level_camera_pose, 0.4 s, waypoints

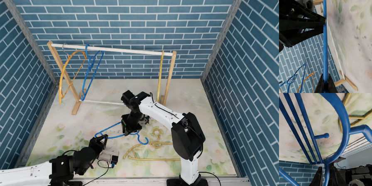R -66 741 363, -40 88 -25, 53 0 -85, 16. L -160 714 328, 39 32 86, -32 93 -20, 7. Camera 881, 1 76 65, 100 -1 0
R484685341460588475553500415016 L460679332539532586468593480007

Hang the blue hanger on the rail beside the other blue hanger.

R489676341459589477557505418042 L460679332539532586468593480000
